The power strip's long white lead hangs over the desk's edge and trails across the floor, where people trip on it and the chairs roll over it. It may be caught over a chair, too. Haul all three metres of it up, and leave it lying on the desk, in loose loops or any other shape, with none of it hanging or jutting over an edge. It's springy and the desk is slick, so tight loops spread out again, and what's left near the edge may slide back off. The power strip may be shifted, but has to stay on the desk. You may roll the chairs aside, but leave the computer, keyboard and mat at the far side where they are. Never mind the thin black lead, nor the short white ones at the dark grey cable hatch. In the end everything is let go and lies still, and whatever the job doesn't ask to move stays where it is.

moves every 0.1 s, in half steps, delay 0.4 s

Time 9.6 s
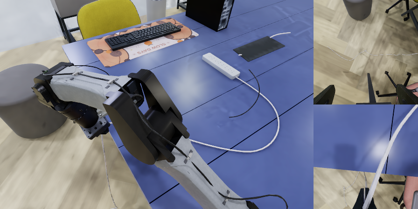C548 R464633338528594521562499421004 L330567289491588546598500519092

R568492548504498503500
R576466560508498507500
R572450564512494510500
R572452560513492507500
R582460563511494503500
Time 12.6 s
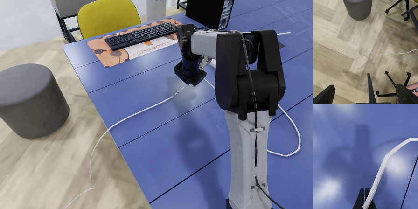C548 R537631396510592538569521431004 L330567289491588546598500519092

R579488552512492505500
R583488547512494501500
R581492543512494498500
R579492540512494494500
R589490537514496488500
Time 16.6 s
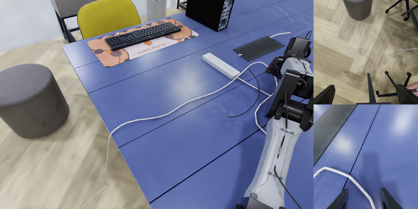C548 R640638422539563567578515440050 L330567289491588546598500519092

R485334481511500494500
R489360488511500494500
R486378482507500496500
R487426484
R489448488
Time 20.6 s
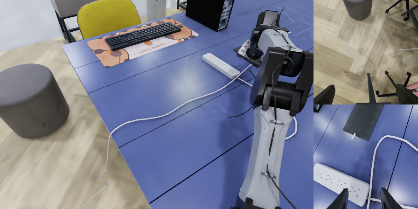C548 R596624424520577561578525443050 L330567289491588546598500519092

R238488390476520515500
R257476371479522507500
R280468358483522502500
R304464349489522497500
R331460340492522493500
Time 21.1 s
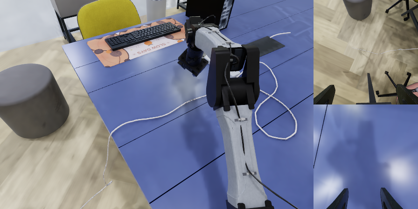C548 R534634413505591540575523438050 L330567289491588546598500519092

R361460336494522488500
R388462340499522485500
R410464353503520485500
R432460369508518485500
R453460387511516486500
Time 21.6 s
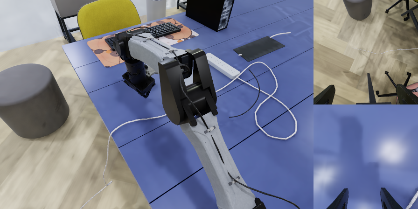C548 R487634380508597521573509432050 L330567289491588546598500519092

R469460410512514489500
R482462435514510493500
R495464460512508494500
R506468481512506496500
R509472495510504497500
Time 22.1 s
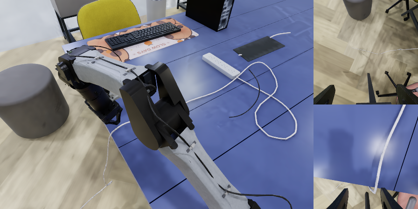C548 R467632349521597515570496429050 L330567289491588546598500519092

R510472502509502500500
R508472503509500500500
R507472501509500500500
R507474501509500500500
R505478502507500501500
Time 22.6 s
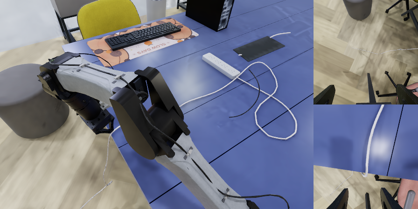C548 R464631342524596516567496426050 L330567289491588546598500519092

R503488501
hold
R499504498
R498504496
hold
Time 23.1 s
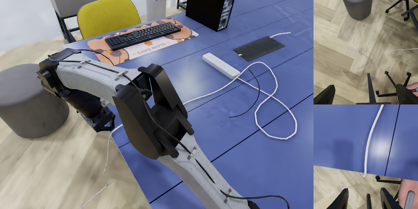C548 R466627342524595519567498426050 L330567289491588546598500519092

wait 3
R507530510499502498495
R515558517499506498495
R525576523499508498492
R528566519498506496492
R529550521498506496492
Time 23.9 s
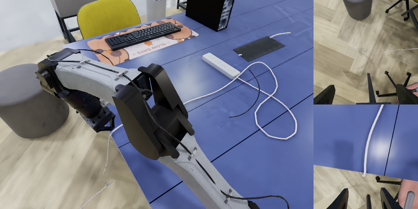C548 R465627342524595520567498426049 L330567289491588546598500519092

R524536521499504498495
R520532517
R518522513496502497492
R515512512496502497495
R514508513499502498492
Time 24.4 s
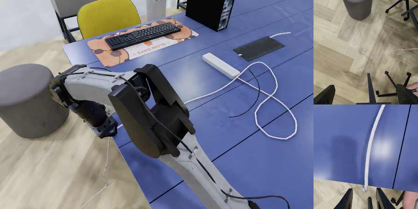C548 R467639343524595520566499425036 L330567289491588546598500519092

R511508512499502498492
R513508511498500496492
R513508511499500498492
R510508511499500498492
R507508505499500498493
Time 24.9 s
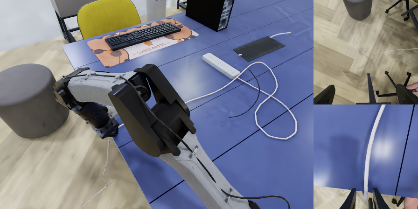C548 R468641344524595520565499424025 L330567289491588546598500519092

R503506501499500498494
R502506499497500499495
R502506499497500499495
R500506500
R500506500
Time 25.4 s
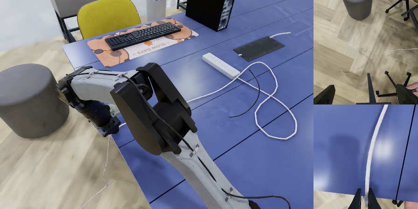C548 R469642345525595520564499424010 L330567289491588546598500519092

R500506500
R500506500
R508466507499500498506
R517424516
R512428519
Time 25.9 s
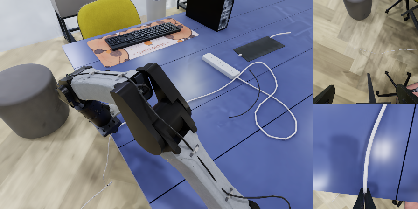C548 R469642345525595520565499424004 L330567289491588546598500519092

R497450520505500506500
R494470505505498504500
R495472503505498504500
R495474503505498504500
R495474503505498504500
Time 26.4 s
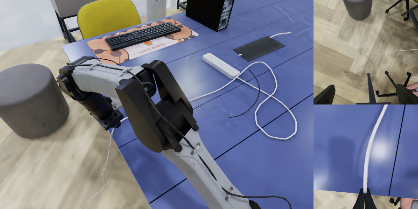C548 R472636347527595517564496423004 L330567289491588546598500519092

R495474503505500504500
R495474503505500504500
R495476503505500504500
R495478503505500504500
R496484502
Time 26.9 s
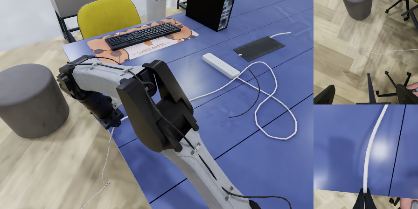C548 R472635347527595517565496424004 L330567289491588546598500519092

R497492499
hold
hold
hold
R525502518503500501500
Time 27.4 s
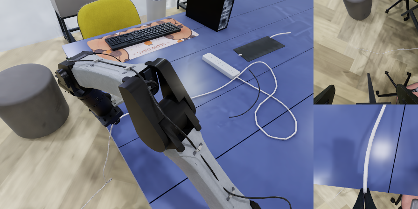C548 R471632348525595519565498424004 L330567289491588546598500519092

R548500536504498503500
R566500545504498500500
R583504552504498498500
R586510552503496496500
R585514546502494495500
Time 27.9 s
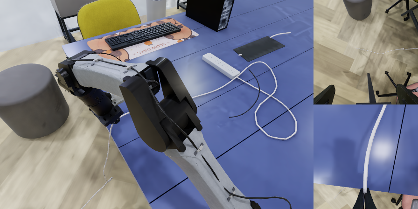C548 R472632348524595520565500424004 L330567289491588546598500519092

R587512547502492495500
R588512549503492494500
R585514546502492495500
R587516545501492493500
R586518543501492493500
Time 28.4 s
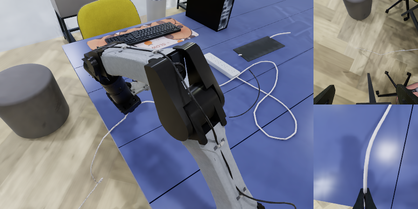C548 R484630359519595525564508424004 L330567289491588546598500519092

R585516542502494495500
R585516542500494496500
R582516541501492497500
R579518540501492497500
R581518539499492498500
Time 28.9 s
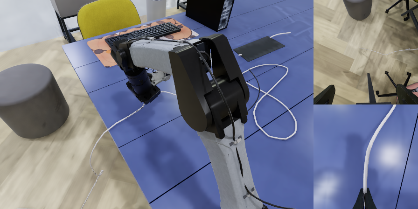C548 R499629371517594531566513426004 L330567289491588546598500519092

R577518539499492498500
R571520537500492500500
R575520540500492500500
R575522540498490501500
R569524538498490501500
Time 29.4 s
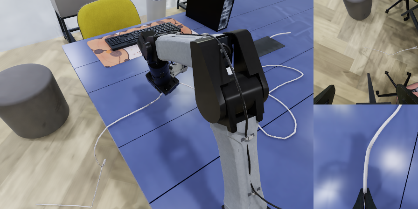C548 R514628382515592536566518427004 L330567289491588546598500519092

R569522545501490502500
R570522552501492502500
R564526554502492504500
R566536554500492504500
R571546551499492503500
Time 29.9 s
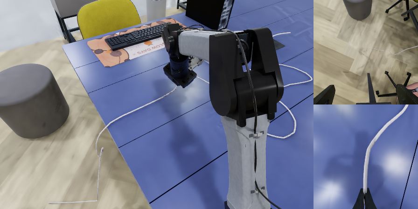C548 R528627391513591540567521429004 L330567289491588546598500519092

R573546550497492504500
R572544548499490503500
R570544545500490504500
R572544544500490504500
R579544540500492504500
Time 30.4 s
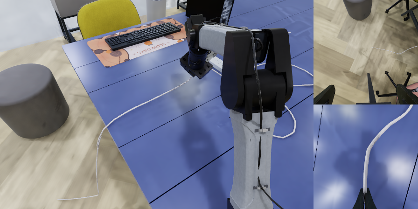C548 R543624401511588545567527431004 L330567289491588546598500519092

R577548539500490504500
R570550536500490504500
R576550533502492499500
R578550529503494492500
R574550525502496490500
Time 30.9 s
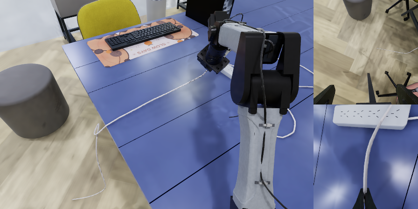C548 R558624409508587549568531434004 L330567289491588546598500519092

R579552522501496488500
R589552519500498487500
R594552516502500486500
R601552513501502484500
R603554507500502482500
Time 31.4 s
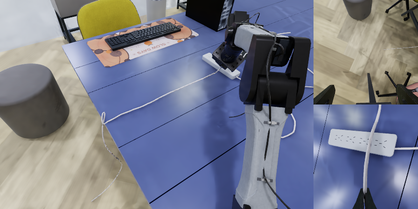C548 R573624415511583554570532436004 L330567289491588546598500519092

R602554506500502482500
R602556501500502482500
R599556500501502484500
R597558497499502485500
R600564493496502484500
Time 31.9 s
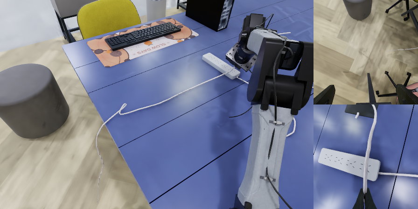C548 R590625417519579559572529437004 L330567289491588546598500519092

R598566494496502484500
R593562497499502485500
R597556497501502484500
R601554495501502484500
R597558495499502485500
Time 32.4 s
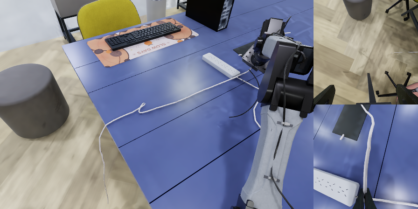C548 R606625418528573562573526437004 L330567289491588546598500519092

R594562494497502486500
R595564496498500488500
R590562496500500487500
R583568495498500492500
R573572494495498498500
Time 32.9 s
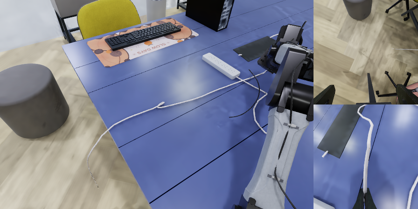C548 R626627418538566565574521436004 L330567289491588546598500519092

R556572496492496502500
R543574496493494504500
R526570498494494505500
R514568497494494505500
R509566495494494505540
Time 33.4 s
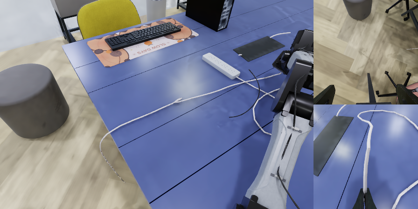C548 R643628418545560566574516434004 L330567289491588546598500519092

R508564494494496505540
R506566495494496505527
R501570497492494506508
R498572496492494506500
R498572496493494508500
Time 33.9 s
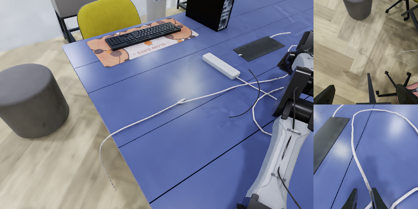C548 R648629418545560566574516435033 L330567289491588546598500519092

R497566495493496508500
R498544496496496505500
R492486493
R486436487
R483406480
